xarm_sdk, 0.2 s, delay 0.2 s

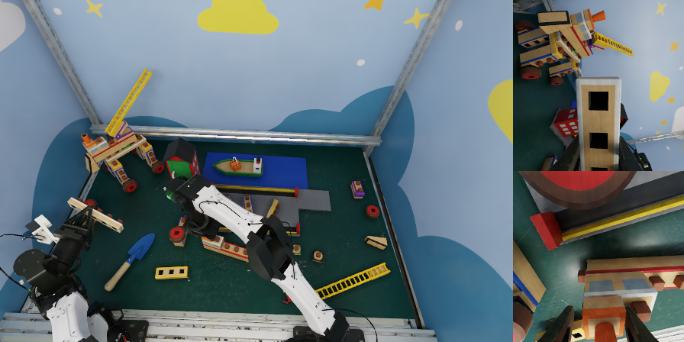R 270 67 76, -4 -4 -100, -27 -96 5, 45. L 258 375 217, 99 -13 4, -7 -25 97, 31. Camera -115 -76 901, 62 -1 -78, 3 -100 3
right.set_servo_cartesian([270.5, 67.1, 75.6, 177.3, 1.6, -15.9])
right.set_gripper_position(414)
left.set_servo_cartesian([257.8, 375.2, 216.9, 87.6, -14.7, 83.1])
left.set_gripper_position(287)

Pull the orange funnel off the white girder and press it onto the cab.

right.set_servo_cartesian([272.2, 74.3, 93.1, 179.1, 1.6, -15.8])
right.set_gripper_position(416)
left.set_servo_cartesian([258.0, 376.8, 220.0, 87.8, -14.0, 87.2])
left.set_gripper_position(0)
